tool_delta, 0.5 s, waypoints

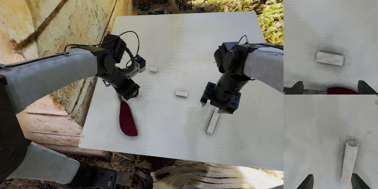R 213 493 208, -3 100 -6, 88 0 -48, 54. L -93 483 298, 26 95 18, 65 -3 -76, 76. Camera 550, -8 87 49, 100 9 0

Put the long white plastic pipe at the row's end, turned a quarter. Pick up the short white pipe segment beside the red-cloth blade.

R483522503501494501499 L515503514497501516501
